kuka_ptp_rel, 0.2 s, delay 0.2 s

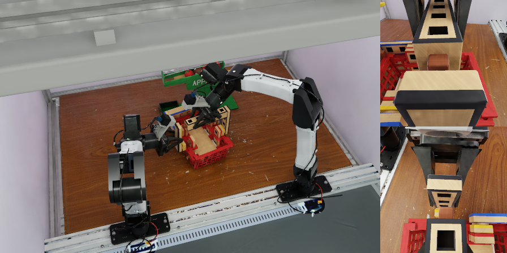R joints 43 102 93 -54 -38 -50, 249 49 208, -13 69 -72, 98 18 -1, 31. L joints -9 69 30 -1 67 38, 234 113 163, 15 -95 -26, -99 -16 1, 31. Camera -598 311 1164, 65 -19 -74, -27 -96 1

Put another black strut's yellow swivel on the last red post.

R: GRIP(0.0)
L: PTP_REL {A1 -0.85, A2 0.28, A3 -0.03, A4 1.45, A5 -0.79, A6 -1.41}
L: GRIP(0.0)
